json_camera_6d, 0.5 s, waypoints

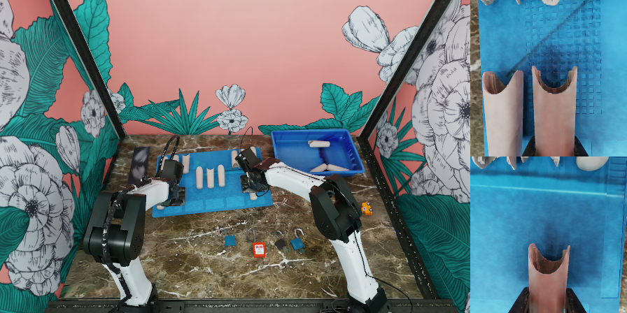R 66 119 1013, -7 29 96, 99 -9 10, 28. L -238 162 981, -15 29 95, 99 1 16, 26. Camera 891, 1 -64 -77
{"right": {"position": [0.066, 0.119, 1.013], "rotation": [-0.119, -0.953, 0.279, 0.991, -0.094, 0.100], "gripper": 0.028}, "left": {"position": [-0.238, 0.162, 0.981], "rotation": [-0.035, -0.958, 0.284, 0.988, 0.010, 0.155], "gripper": 0.026}}

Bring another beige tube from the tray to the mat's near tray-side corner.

{"right": {"position": [0.066, 0.124, 1.020], "rotation": [-0.129, -0.948, 0.290, 0.990, -0.104, 0.099], "gripper": 0.044}, "left": {"position": [-0.238, 0.175, 0.987], "rotation": [-0.045, -0.944, 0.327, 0.987, 0.008, 0.158], "gripper": 0.041}}
